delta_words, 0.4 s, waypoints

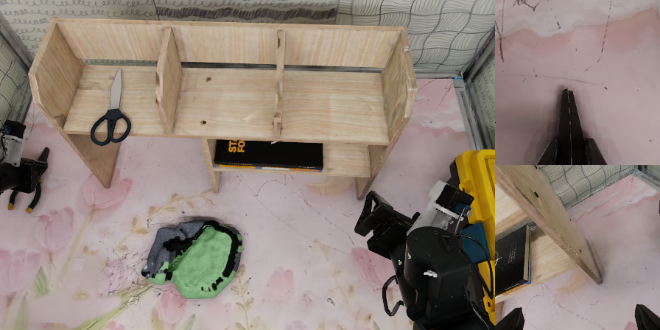R 233 618 236, 6 46 88, 87 41 -28, 91. L -506 805 423, 15 75 65, 97 0 -23, 23. Camera 819, -2 89 46, 100 2 0

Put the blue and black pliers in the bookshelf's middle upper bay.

R right 0 L right 4 up 29 near 14 tipnear 1 close 23
